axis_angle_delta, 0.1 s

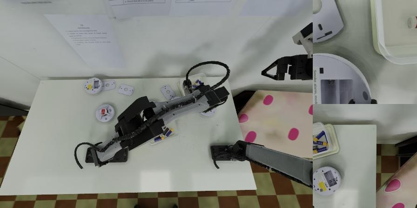R 271 -352 305, 44 0 -90, 2 -100 1, 93. L 251 -95 55, 36 6 -93, 21 -98 2, 16. Camera 45 73 627, 34 -1 -94, -1 -100 1

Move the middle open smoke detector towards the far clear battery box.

left position: 0.5 0.7 -0.9; rotation: 0.81 -0.59 0.02 2.5; gripper: 0.0
